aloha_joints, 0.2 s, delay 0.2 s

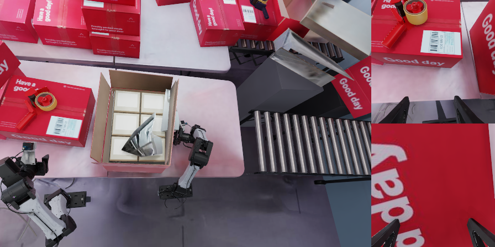R joints -21 123 69 -63 -80 -14, 348 -262 93, 28 95 -14, -28 -6 -96, 94. L joints 33 54 85 -85 25 30, 189 351 330, 67 -5 -74, -8 -100 -1, 61. Camera -9 -23 1415, 29 -25 -92, -8 -97 24
[0.584, 0.950, 1.487, -1.487, 0.430, 0.530, 0.65, -0.363, 2.142, 1.199, -1.106, -1.404, -0.236, 0.99]

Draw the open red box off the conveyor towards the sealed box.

[0.584, 0.950, 1.487, -1.487, 0.430, 0.530, 0.65, -0.227, 2.115, 1.194, -1.216, -1.406, -0.244, 1.00]
